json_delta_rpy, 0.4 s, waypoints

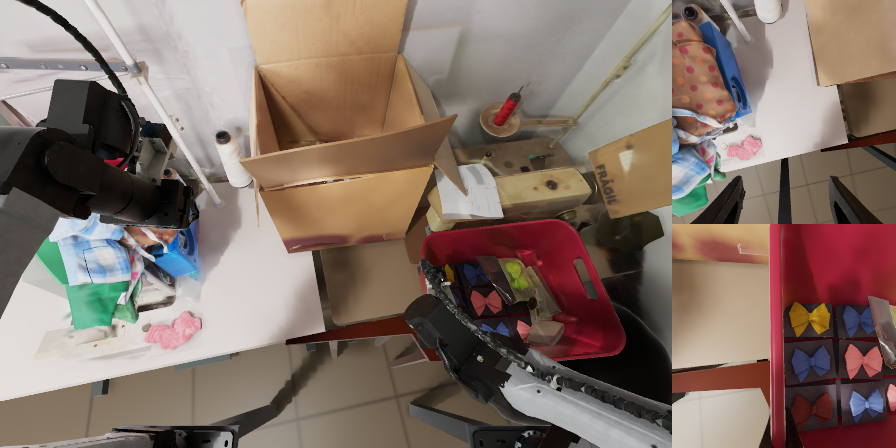R 247 -176 196, 57 -10 -81, 9 -98 18, 4. L 355 291 414, 32 -1 -95, -5 -100 -1, 62. Camera 112 30 850, 45 0 -89, 0 -100 0

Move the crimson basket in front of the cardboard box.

{"right": {"position": {"x": -19.4, "y": 173.7, "z": -2.3}, "rotation": {"roll": 0.1, "pitch": -0.1, "yaw": 0.0}, "grip": 0.00}, "left": {"position": {"x": 0.0, "y": 0.0, "z": 0.1}}}
